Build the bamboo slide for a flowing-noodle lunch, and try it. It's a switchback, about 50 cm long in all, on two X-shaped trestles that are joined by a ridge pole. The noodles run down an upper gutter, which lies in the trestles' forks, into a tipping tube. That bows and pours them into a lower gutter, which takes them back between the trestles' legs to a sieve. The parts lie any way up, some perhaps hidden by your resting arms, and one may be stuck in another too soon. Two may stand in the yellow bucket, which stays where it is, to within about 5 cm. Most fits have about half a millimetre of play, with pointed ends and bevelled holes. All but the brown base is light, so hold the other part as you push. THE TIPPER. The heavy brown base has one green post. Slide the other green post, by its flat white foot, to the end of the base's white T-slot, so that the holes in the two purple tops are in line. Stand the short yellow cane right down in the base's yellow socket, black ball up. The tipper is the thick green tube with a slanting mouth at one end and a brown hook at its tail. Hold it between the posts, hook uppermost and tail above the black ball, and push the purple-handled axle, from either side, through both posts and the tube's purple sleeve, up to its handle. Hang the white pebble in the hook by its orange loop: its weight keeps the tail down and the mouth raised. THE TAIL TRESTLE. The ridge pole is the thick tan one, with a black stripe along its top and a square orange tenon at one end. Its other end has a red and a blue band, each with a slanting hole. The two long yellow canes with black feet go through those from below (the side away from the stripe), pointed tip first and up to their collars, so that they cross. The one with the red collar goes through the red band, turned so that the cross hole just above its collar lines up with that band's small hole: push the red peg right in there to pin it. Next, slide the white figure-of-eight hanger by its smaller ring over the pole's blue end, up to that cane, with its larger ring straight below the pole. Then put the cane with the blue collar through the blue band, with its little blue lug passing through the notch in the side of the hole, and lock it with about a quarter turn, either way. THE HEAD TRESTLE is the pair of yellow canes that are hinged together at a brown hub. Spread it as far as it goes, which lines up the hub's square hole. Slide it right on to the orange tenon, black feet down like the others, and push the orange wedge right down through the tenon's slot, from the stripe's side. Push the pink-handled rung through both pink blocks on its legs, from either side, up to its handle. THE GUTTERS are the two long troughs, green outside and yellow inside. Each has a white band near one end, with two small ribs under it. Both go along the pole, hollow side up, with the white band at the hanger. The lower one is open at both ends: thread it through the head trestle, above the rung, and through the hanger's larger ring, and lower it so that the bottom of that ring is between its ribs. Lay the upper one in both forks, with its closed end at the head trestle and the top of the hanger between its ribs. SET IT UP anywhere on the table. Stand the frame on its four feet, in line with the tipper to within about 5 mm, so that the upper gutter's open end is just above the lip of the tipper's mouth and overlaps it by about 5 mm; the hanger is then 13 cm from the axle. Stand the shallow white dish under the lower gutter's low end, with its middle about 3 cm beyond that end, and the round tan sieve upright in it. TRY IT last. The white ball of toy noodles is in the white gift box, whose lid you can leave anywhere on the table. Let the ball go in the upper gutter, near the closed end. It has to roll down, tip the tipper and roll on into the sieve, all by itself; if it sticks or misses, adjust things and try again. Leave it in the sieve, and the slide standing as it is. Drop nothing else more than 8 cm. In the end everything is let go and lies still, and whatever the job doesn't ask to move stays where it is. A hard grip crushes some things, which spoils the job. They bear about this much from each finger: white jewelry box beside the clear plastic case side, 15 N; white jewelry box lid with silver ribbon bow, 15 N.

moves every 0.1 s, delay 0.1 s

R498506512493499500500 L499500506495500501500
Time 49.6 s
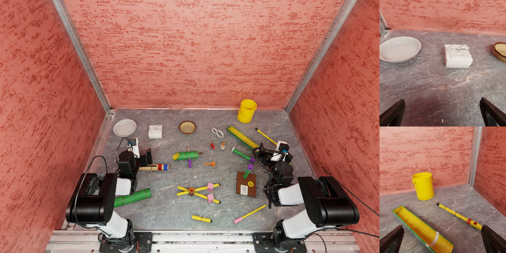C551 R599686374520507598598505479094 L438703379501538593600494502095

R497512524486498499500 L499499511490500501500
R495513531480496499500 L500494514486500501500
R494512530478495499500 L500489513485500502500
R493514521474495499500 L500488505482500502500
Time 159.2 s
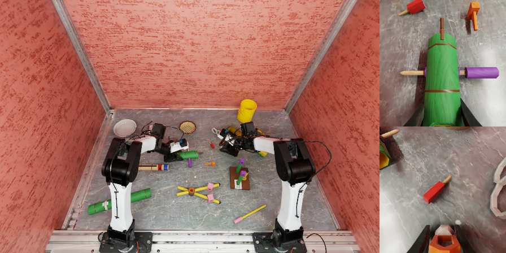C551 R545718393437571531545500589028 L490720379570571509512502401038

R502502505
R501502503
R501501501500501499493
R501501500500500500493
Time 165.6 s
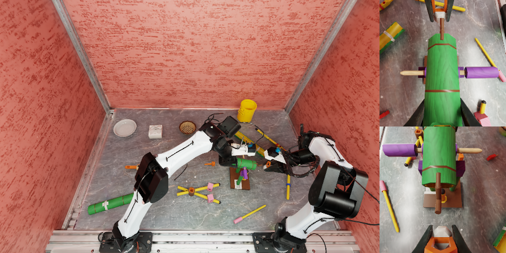C551 R583688348430571507509499600021 L549682350555584497493501400038

hold
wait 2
R497500501
R494501501
R492501501
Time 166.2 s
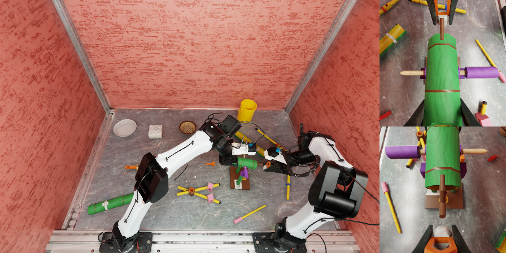C551 R582688347429570506508500600021 L550682350555583498493502400038

R492501502
R495501501501503499490
R498501501502503499490
R500500501502503499490
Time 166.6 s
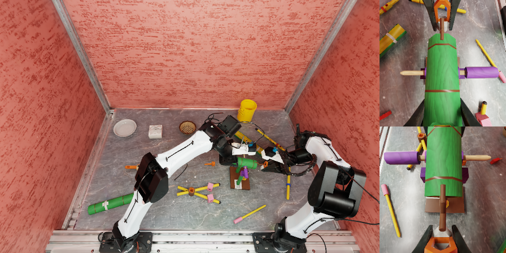C551 R580688347429570505508501600021 L550682350555583498493502400038

R500499501502502499490
hold
hold
hold
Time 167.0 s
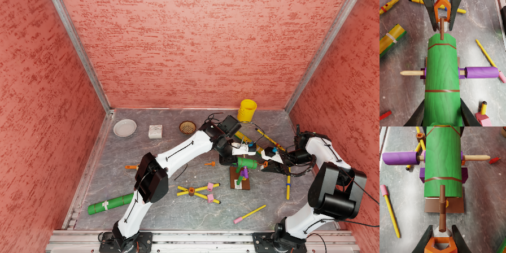C551 R580688347429570506509500600021 L550682350555583498493502400038

hold
hold
hold
hold
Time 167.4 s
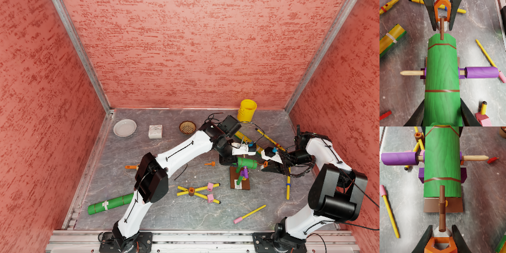C551 R580688348430571508510499600022 L550682350555583498493502400038

hold
R497501501501501500490
R495502502502502499490
R492502502
R491502504
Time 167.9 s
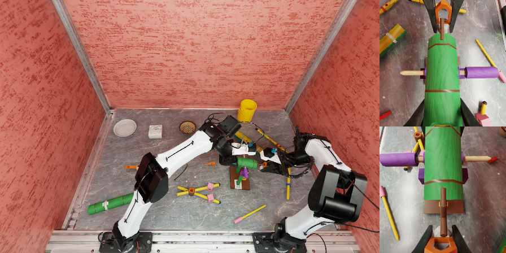C551 R578689347430571509511498599022 L550682350555584497493502400038

R491502505
R492503505
R495502504
R496502504
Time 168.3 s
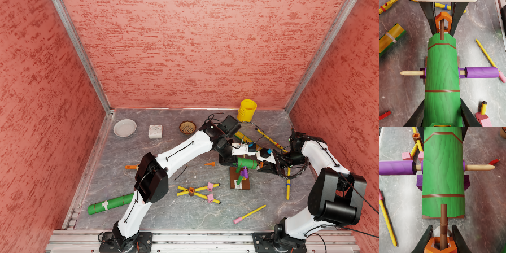C551 R575689348431571509511498599022 L550682350555584497493502400038

R496503503
R496506503
R497507503
R499505503
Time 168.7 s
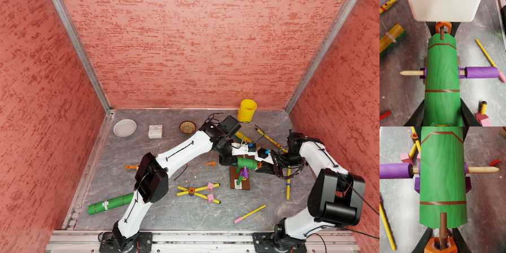C551 R574691348431571509511498599022 L550682350555584497493502400038

R500502503
R500501503
R500500503
hold
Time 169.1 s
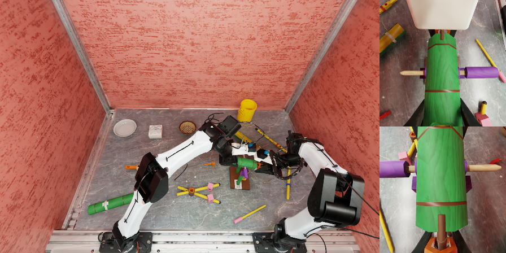C551 R574692348431572510512498599022 L549682350555584497493502400038

hold
hold
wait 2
R500500500499500500522
R500500500499500500522
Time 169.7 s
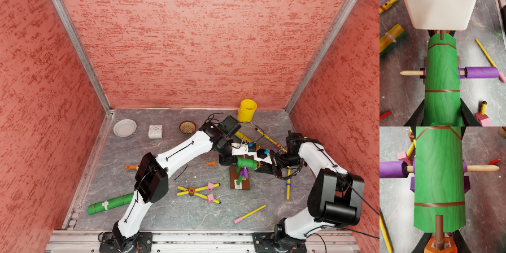C551 R574692349431571510512497599023 L549682350555584497493502400038

R509492499500500500519
R518484499
R524477497
R527475495
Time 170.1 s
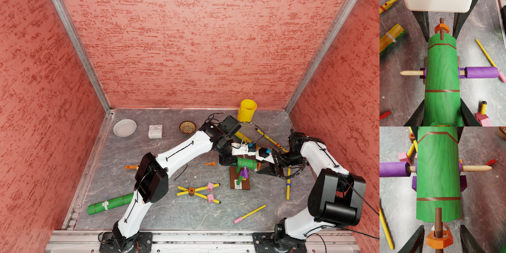C551 R576689349431571512513496599042 L549682350555584497493502400038

R516486491497498501500
R507495490496498501500
R502501491496497500500
R502502493496498500500
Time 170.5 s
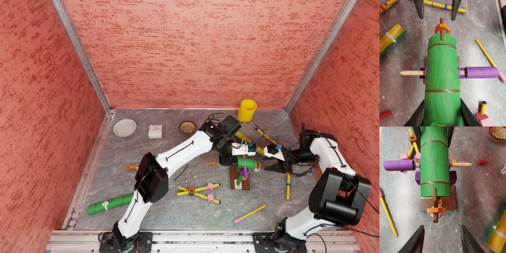C551 R581683349431571513514495599042 L549682350555584497493502400038

R502502495497498500500
R503502496497499499500
R503502498
R503501499
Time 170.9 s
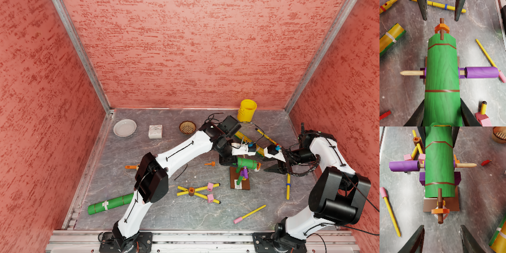C551 R581683348430570511512497599042 L549682350555584497493502400038

R503501499
R502501499
R502501500
hold
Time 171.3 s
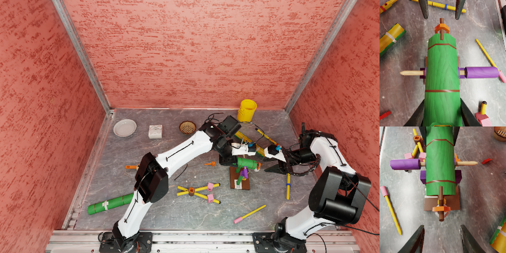C551 R581683348430571510512498599042 L549682350555584497493502400038

hold
hold
hold
R504501494497504500500
R509501489494508500500
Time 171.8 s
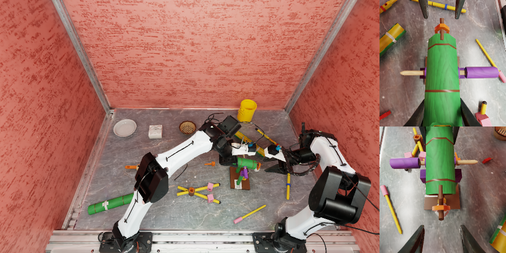C551 R582684348431571510512498599042 L549682350555584497493502400038

R512502482490513500500
R512503476486516500500
R511502471484518500500
R511501469484519500500
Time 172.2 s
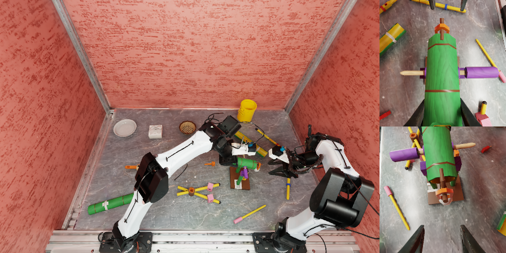C551 R587685344432573513524506597042 L549682350555584497493502400038

R509502468483519501500
R508503467482519501500
R505504468481519502500
R504504468481520502500
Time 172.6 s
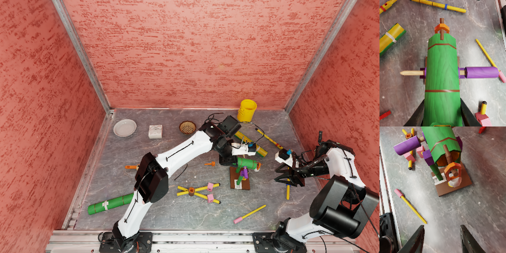C551 R592685336435575515543519588042 L549682350555584497493502400038

R501504470482520502500
R499503472482520502500
R494502479483520501500
R490502485483520501500
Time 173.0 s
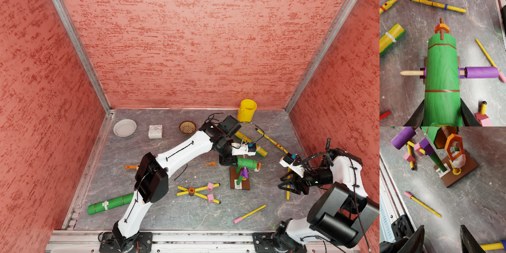C551 R594686328437576516559533574042 L549682350555584497493502400038

R485501494484522501500
R483501501485523502500
R479499509487524502495
R477498515488526503495
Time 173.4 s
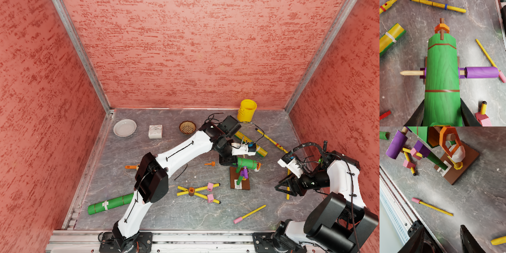C551 R590686325440579515571543556041 L549682350555584497493502400038

R474495518490528505494
R472492520491529507500
R470489520492529510500
R469486521493528513500
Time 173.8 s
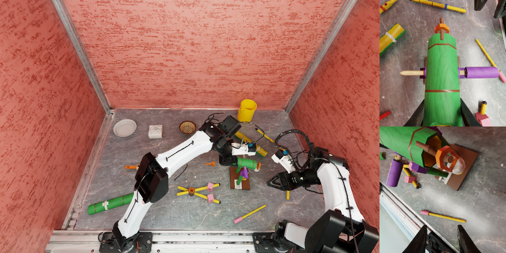C551 R582684328444581519581548534035 L549682350555584497493502400038

R469485518494526514495
R471485515494523515495
R475486513496520514500
R483490511498514511500
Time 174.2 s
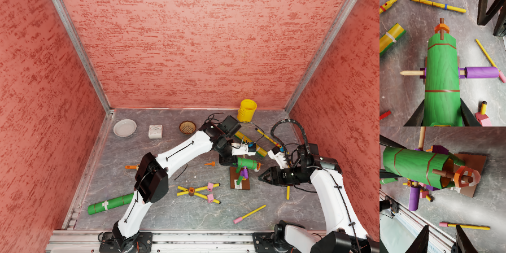C551 R573681330441577524581558512031 L549682350555584497493502400038

R485492510499511509500
R486492509500508509500
R486491507501507508500
R487491506502506508500
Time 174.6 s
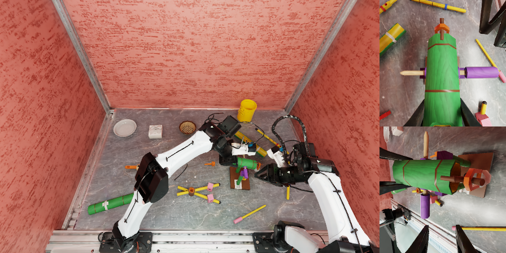C551 R569679331439575527578563499031 L549682350555584497493502400038

R487491506502505507500
R487492506502504507500
R487492506502504507500
R489492506503503506500
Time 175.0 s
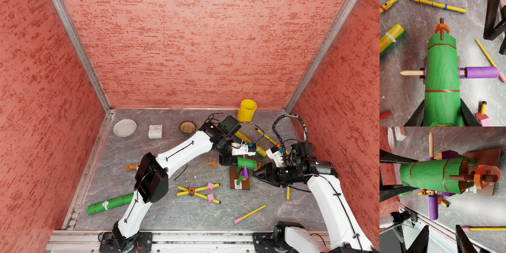C551 R566678331437573527574566493031 L549682350555584497493502400038

R492493506504502505500
R494494506505501504500
R495495506506500503500
R495496506506500503500
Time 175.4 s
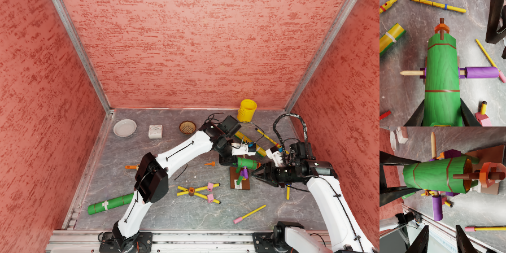C551 R565677331437572528573568490031 L549682350555584497493502400038

R495496506506499503500
R496496505506499502500
R498496505504499501500
R499498503
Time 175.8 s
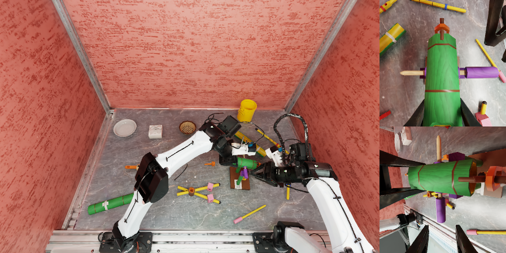C551 R564676332435570530571570492031 L549682350555584497493502400038

R499499502
hold
hold
hold
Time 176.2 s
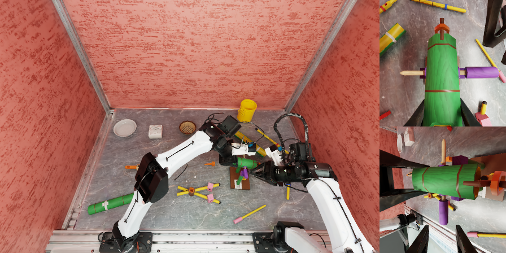C551 R563676333435569531571570494031 L549682350555584497493502400038

hold
R496506502
R491511504
R489514506
R495510506
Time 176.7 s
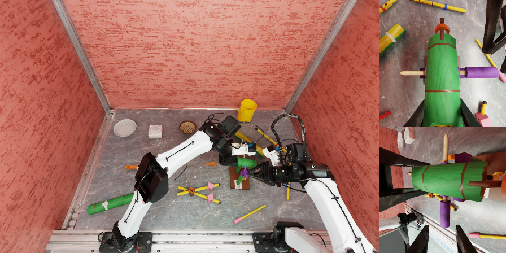C551 R561677332433568529570571495031 L549682350555584497493501400038

R498507509502503498500
R499507509502503498500
R498509508502503498500
R498508507501503498500
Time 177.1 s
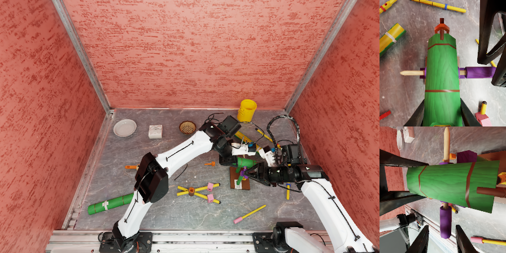C551 R558680334433568529570571494031 L549682350555584497493501400038

R498507508502503498500
R498507508502502497500
R499506507502502497500
R501505506501502497500
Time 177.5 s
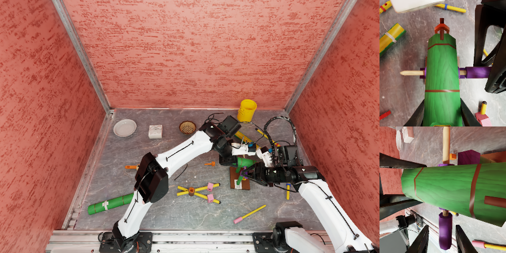C551 R556682334433568530570572495031 L549682350555584497493501400038

R503504506501503498500
R504504505501503498489
R504504504501502497489
R504503503501502497494
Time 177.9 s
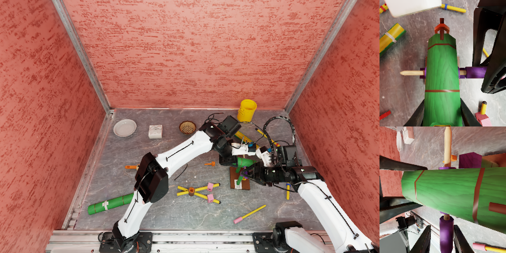C551 R556682335433568531570571494023 L549682350555584497493501400038

R503502503
R502501502
hold
R500501500500500500493
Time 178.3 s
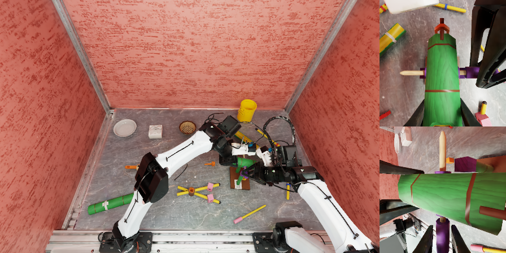C551 R557683336435569532571570494020 L549682350555584497493502400038

R500501499499500500493
hold
hold
hold
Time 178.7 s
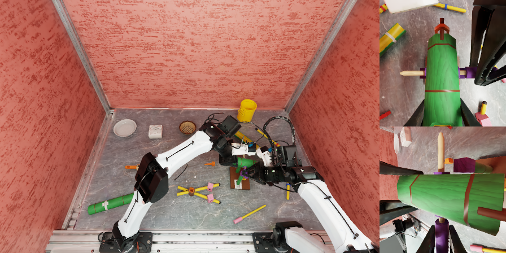C551 R557683336435569532571570494015 L549682350555584497493501400038

hold
R500500499499500500485
R500500499500500500485
R500500499500500500487
R500500499500500500487
